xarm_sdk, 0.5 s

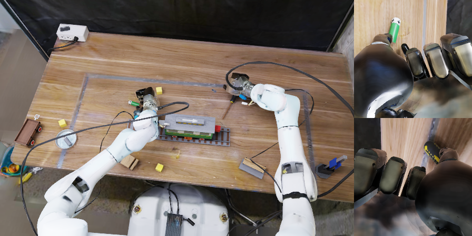R 720 -211 50, 31 -18 -93, -57 -82 -4, 41, tips 33 -132 245, 35 -185 246, 32 -137 144, 51 -142 133, 63 -144 118. L 624 224 25, 27 71 -64, 95 -28 9, 23, tips -41 149 234, -41 182 234, -17 148 143, 1 156 132, 19 161 122. Camera 32 1 1135, 43 4 -90, 9 -100 0
right.set_servo_cartesian([720.3, -210.7, 49.8, -177.8, -21.0, -35.7])
right.set_gripper_position(373)
right.move_thumb(32.7, -131.9, 245.3)
right.move_index(35.1, -184.7, 245.9)
right.move_middle(31.6, -137.4, 143.6)
right.move_ring(50.9, -141.6, 132.6)
right.move_little(62.6, -143.8, 118.4)
left.set_servo_cartesian([624.4, 223.9, 25.3, 172.2, -49.4, 79.4])
left.set_gripper_position(209)
left.move_thumb(-40.5, 149.0, 233.5)
left.move_index(-41.0, 181.7, 233.9)
left.move_middle(-17.1, 148.2, 143.1)
left.move_ring(0.7, 155.9, 132.1)
left.move_little(18.7, 160.7, 122.1)

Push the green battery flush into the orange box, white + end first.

right.set_servo_cartesian([720.5, -210.7, 49.8, -177.9, -21.1, -35.8])
right.set_gripper_position(393)
right.move_thumb(32.9, -132.5, 245.2)
right.move_index(35.1, -184.6, 245.8)
left.set_servo_cartesian([626.9, 232.8, 11.3, 172.3, -49.4, 79.5])
left.set_gripper_position(195)
